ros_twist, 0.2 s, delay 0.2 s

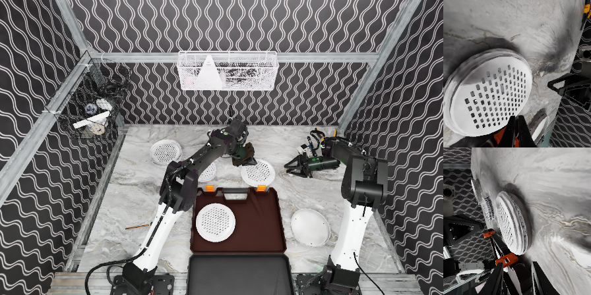R 435 -241 61, 14 85 -50, -14 -48 -86, 33. L 452 -91 84, 5 -68 -73, 7 -73 68, 7. Camera -123 48 879, 64 0 -77, 0 -100 0

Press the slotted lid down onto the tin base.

right_twist: {linear: {x: 0.002, y: 0.000, z: 0.006}, angular: {x: -0.01, y: -0.01, z: 0.01}}
right_gripper: {position: 0.034}
left_twist: {linear: {x: 0.000, y: 0.000, z: 0.000}, angular: {x: 0.00, y: 0.00, z: 0.00}}
left_gripper: {position: 0.006}
